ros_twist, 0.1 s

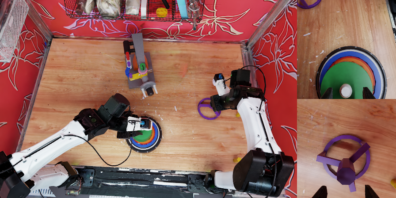R 335 -325 113, 26 7 -96, 27 -96 0, 48. L 197 9 144, 4 -65 -76, -100 4 -8, 36. Camera 24 -38 890, 38 2 -93, 5 -100 -1

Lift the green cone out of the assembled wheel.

right_twist: {linear: {x: 0.000, y: 0.000, z: 0.000}, angular: {x: 0.00, y: 0.00, z: 0.00}}
right_gripper: {position: 0.048}
left_twist: {linear: {x: 0.000, y: -0.015, z: -0.021}, angular: {x: 0.00, y: 0.00, z: 0.00}}
left_gripper: {position: 0.036}
